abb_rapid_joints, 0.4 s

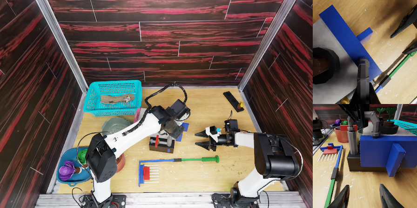R joints -5 96 38 -13 -78 -71, 275 -158 98, 13 97 -20, 99 -14 0, 45. L joints -51 106 98 -57 -2 -5, 288 -38 170, 29 -30 -91, -72 -70 0, 11. Camera -117 52 882, 63 0 -78, -1 -100 -1
T_ROB_R: MoveAbsJ [-4.6,95.7,37.8,-12.8,-78.4,-70.6], vmax, fine, tool0;
T_ROB_R: g_MoveTo 45.1;
T_ROB_L: MoveAbsJ [-50.9,106.1,97.7,-56.6,-2.0,-4.5], vmax, fine, tool0;
T_ROB_L: g_MoveTo 11.5;

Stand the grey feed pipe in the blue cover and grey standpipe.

T_ROB_R: g_MoveTo 45.6;
T_ROB_L: MoveAbsJ [-51.1,107.5,98.0,-57.0,-2.4,-4.0], vmax, fine, tool0;
T_ROB_L: g_MoveTo 0.0;
